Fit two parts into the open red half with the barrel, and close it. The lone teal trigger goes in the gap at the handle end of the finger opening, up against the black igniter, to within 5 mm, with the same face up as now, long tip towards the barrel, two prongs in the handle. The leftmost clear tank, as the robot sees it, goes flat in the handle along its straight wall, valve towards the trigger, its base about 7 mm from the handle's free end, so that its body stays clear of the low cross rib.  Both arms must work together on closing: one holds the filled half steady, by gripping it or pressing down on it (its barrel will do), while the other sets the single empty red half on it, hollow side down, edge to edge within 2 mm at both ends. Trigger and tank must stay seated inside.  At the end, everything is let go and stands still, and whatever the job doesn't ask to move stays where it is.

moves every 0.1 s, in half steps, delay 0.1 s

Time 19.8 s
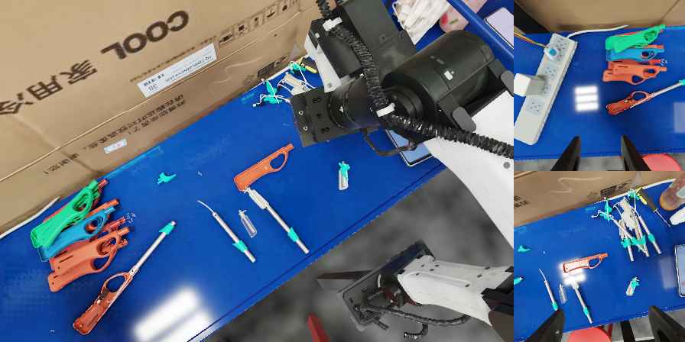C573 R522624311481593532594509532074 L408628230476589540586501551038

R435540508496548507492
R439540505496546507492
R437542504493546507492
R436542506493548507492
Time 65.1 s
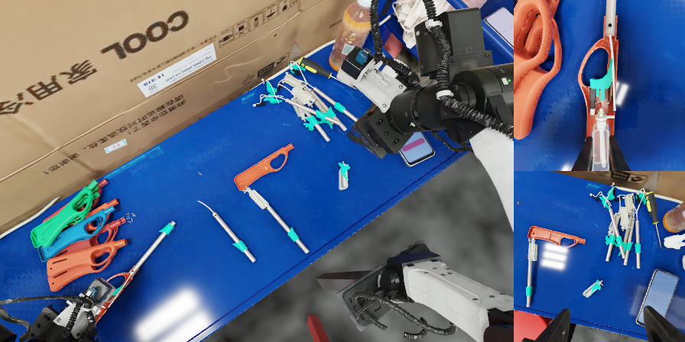C573 R542637314468591527564499577066 L423679236507595531581513443015

R439548498503440502500 L493506503
R437548497502438501500 L493504503
R437548494502438501500 L496502502
R438548493501438503500
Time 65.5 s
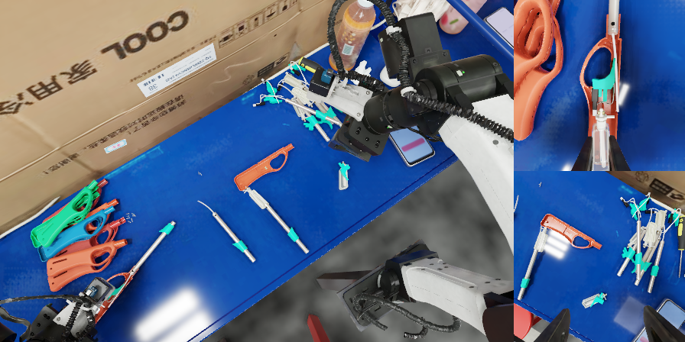C573 R534644314464592517540499592066 L423679236506595531581514443015

R439550491501440503500
R440550489501440503500
R438552488499440502500
R439552486498438503500
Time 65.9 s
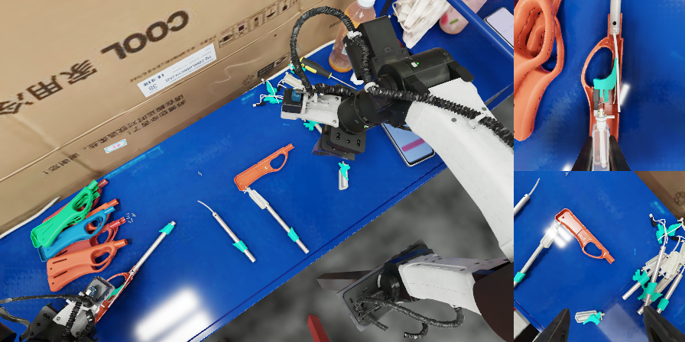C573 R526652314462592506512499599066 L423679236506595531581514443015

R441548488498440503500
R440542489499440504500
R438534493501440506500
R436532496503438507500
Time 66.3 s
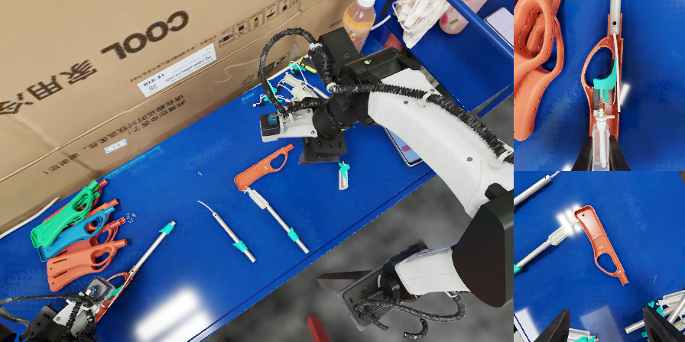C573 R518661312465593492484502599066 L423679236506595531581514443015

R440530496501442506500
R456520495501456506500
R467520492498468506500
R475520491498476506500
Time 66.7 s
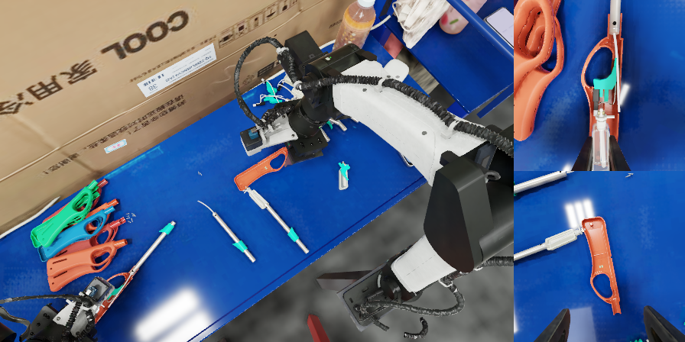C573 R511667312467593485460501592066 L423679236506595531581514443015

R476524493497480505500
R477524492497482505500
R478520493495484504500
R479518491495486504500
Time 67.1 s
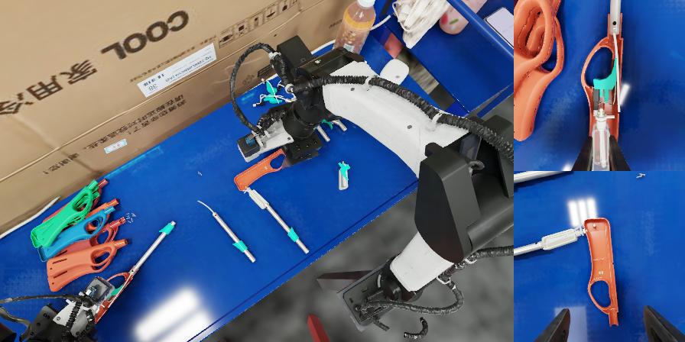C573 R509670312469593483452500588066 L423679236506595531581514443015

R481518490495486504500
R479516491495486504500
R482514491495488504500
R484510492495490504500
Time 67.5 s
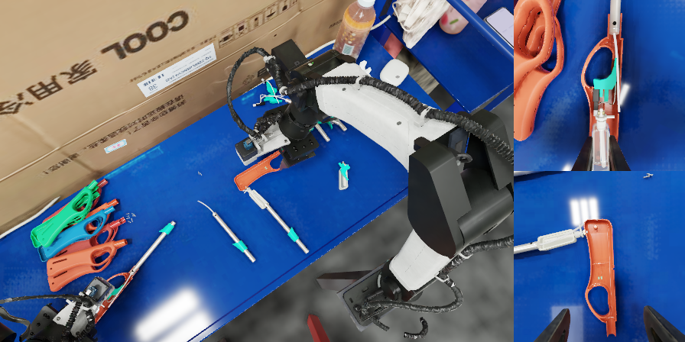C573 R508673312470593481448500586066 L423679236506595531581514443015

R487504491495494504500
R488502492495494504500
R489502491495494504500
R489502491495496504500
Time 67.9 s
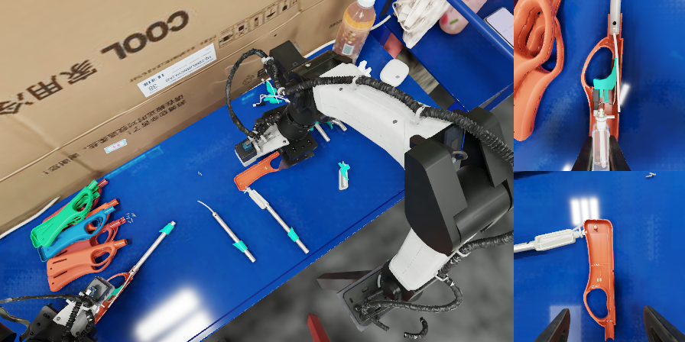C573 R507674312470593481447500585066 L423679236506595531581514443015

R489502491493496503500
R489502491493496503500
R493500493
R498498492
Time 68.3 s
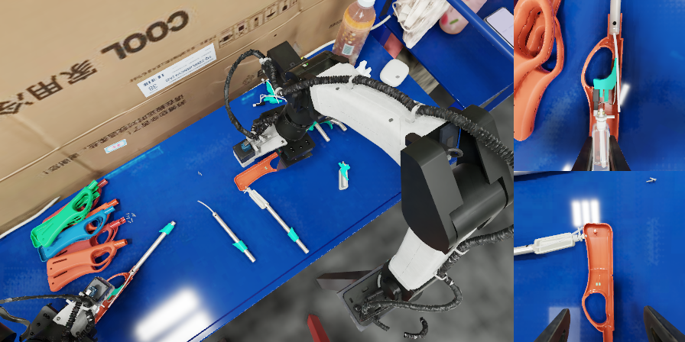C573 R506674312469593480446500584066 L423679236506595531581514443015

R502496494
R503498495
R503498495
R504500493
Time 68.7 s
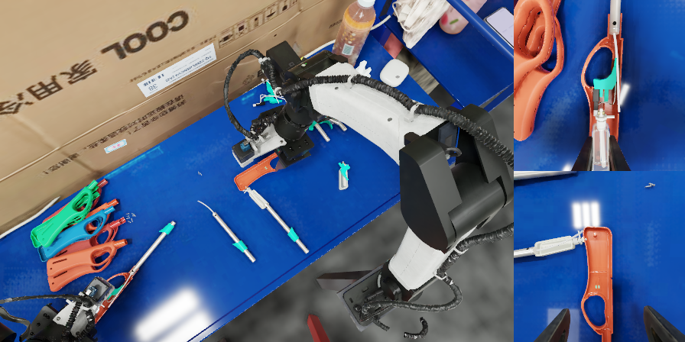C573 R506674312468592479445500584066 L423679236506595531581514443015

R505500496
R504500498
hold
hold
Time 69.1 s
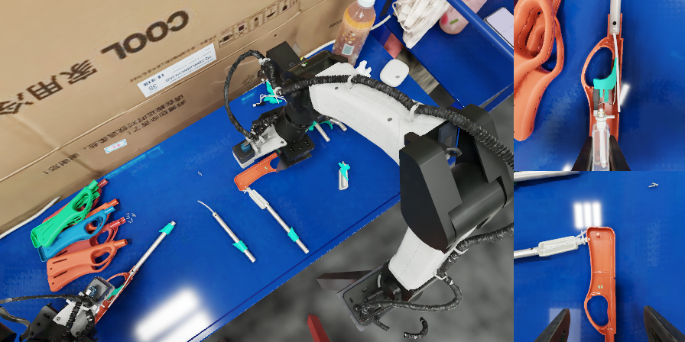C573 R506674311468592478445501584066 L423679236506595531581514443015

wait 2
R503514499503502499495 L501502498
R507526497503502499495 L504504498
R508534496502502501494 L505504496
R508536496 L505506496
